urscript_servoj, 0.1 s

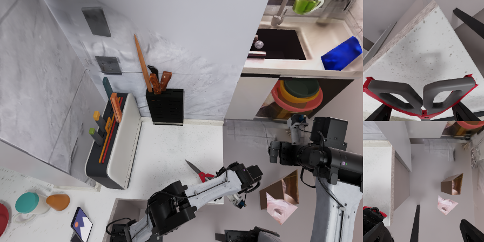R joints -13 77 97 -83 -5 -12, 275 -280 298, 46 -2 -89, -2 -100 1, 95. L joints -63 119 95 -73 -17 67, 210 -74 67, 20 24 -95, -75 66 1, 76. Camera 30 48 901, 49 3 -87, 5 -100 0
servoj([-0.2330, 1.3401, 1.6881, -1.4513, -0.0835, -0.2022]) # right
rq_move(0) # right
servoj([-1.1016, 2.0784, 1.6582, -1.2797, -0.2934, 1.1744]) # left
rq_move(50) # left

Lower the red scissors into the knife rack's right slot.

servoj([-1.1043, 2.0866, 1.6558, -1.2759, -0.3015, 1.1675]) # left
rq_move(160) # left
